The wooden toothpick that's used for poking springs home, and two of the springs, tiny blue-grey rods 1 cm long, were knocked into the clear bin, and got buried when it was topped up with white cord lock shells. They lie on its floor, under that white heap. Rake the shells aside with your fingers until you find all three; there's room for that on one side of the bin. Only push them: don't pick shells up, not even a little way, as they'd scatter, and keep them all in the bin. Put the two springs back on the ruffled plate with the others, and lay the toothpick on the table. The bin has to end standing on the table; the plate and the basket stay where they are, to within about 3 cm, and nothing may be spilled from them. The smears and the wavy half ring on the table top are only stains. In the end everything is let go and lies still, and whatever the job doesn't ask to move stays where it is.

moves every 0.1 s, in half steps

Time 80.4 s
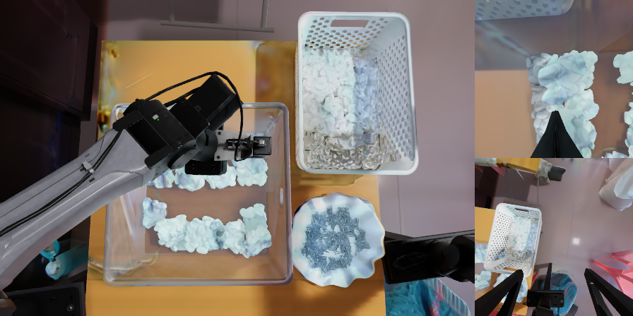C582 R600585291494588547599500514092 L493652271529596502495504400000

L469550488490496517500
L471544490490496517500
L475538493492496513500
L480528496495498511500
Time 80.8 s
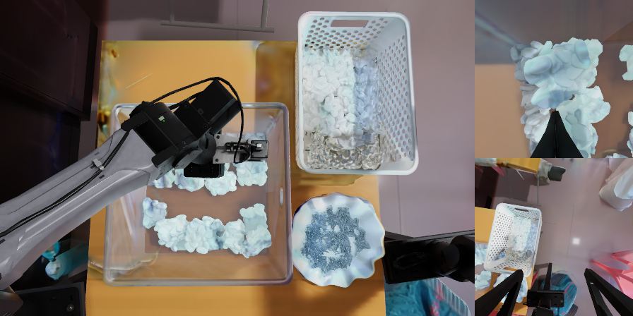C582 R600585291494588547599500514092 L491657270524597499496500400000

L488514497497498508500
L496504500
hold
L502494504
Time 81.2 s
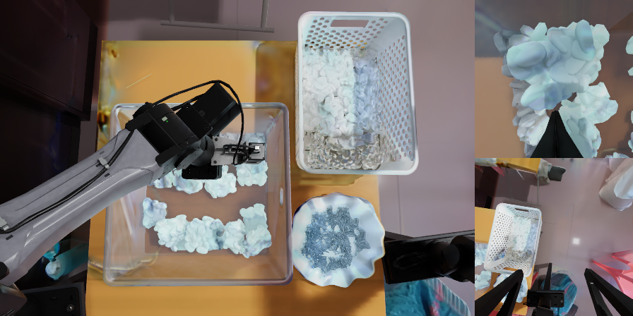C582 R600585291494588547599500514092 L489659269521598498496499400000

L503492504
L506492503
L506492503
L505492505
L505494505
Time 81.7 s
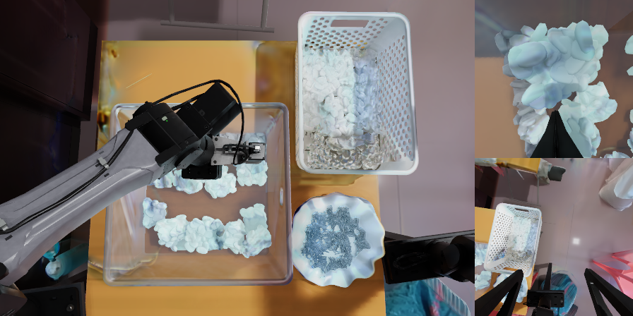C582 R600585291494588547599500514092 L489658269521598498496499400000

L506496503
L504498502
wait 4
L507478491503500494500
L510456481507500491500
L505456474507500491500
